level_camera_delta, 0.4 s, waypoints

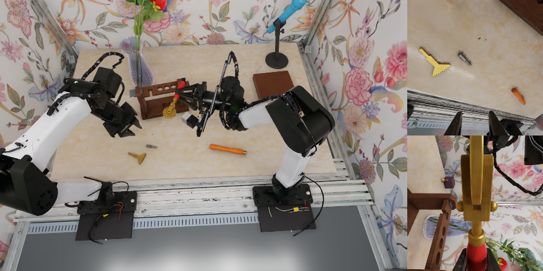R -90 628 500, -96 2 26, -2 -100 1, 19. L -238 676 389, 32 94 10, 72 -31 62, 30. Camera 829, -1 88 47, 100 1 0

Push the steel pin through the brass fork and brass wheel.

R500500500500500500481 L492558506465446497501
